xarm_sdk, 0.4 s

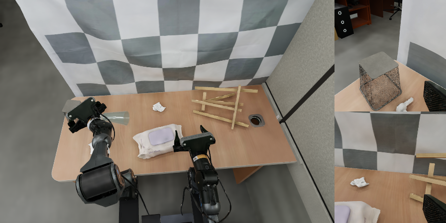R 173 -125 156, 96 14 -25, 15 -99 0, 100. L 288 329 180, 68 61 -40, 67 -74 0, 100. Camera -186 -31 913, 52 -1 -85, -6 -100 -3
right.set_servo_cartesian([172.9, -124.6, 156.3, -180.0, -75.3, 8.5])
right.set_gripper_position(850)
left.set_servo_cartesian([287.8, 328.5, 179.7, 179.6, -66.2, 42.4])
left.set_gripper_position(850)

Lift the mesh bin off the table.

left.set_servo_cartesian([332.5, 366.0, 149.8, 179.6, -65.4, 62.4])
